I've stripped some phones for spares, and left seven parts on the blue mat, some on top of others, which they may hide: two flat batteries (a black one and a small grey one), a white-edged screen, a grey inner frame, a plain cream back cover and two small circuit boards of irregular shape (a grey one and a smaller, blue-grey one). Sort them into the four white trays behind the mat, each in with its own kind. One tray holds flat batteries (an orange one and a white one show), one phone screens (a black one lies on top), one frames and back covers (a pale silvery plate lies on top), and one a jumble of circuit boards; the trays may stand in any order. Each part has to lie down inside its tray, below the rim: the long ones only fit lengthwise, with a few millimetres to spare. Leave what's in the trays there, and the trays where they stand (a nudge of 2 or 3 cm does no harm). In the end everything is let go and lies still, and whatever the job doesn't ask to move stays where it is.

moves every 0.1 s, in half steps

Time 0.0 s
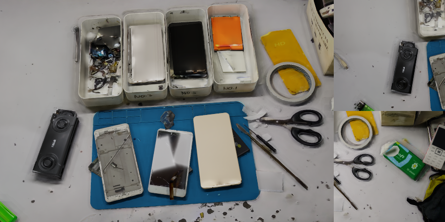C562 R570595316501587549600499499093 L434597319502590544600500496093

L513512502497502500460
L524524506494504500460
L542542512490506501469
L554550517489506502489
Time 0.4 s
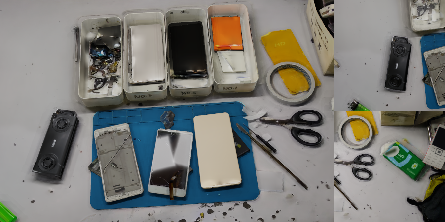C562 R570595316501587549600499499093 L439602319504592540600499492047

L557556520489504502494
L554558523489500502500
L552558524489500502500
L553558525489500502500
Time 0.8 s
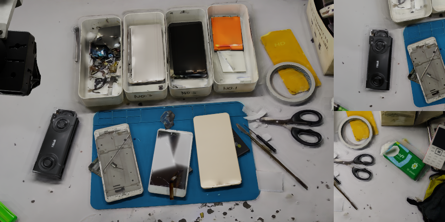C562 R570595316501587549600499499093 L450612322506595531599499486044

L535540520493498504500
L535542520493498504500
L543544519493498504500
L554556520487500503500
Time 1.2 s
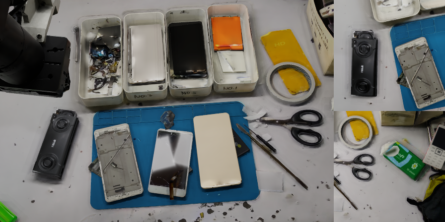C562 R570595316501587549600499499093 L457619324505596526599499483044

L540544516490500503500
L537546516490500503500
L541546515490500503500
L552558518488502505500
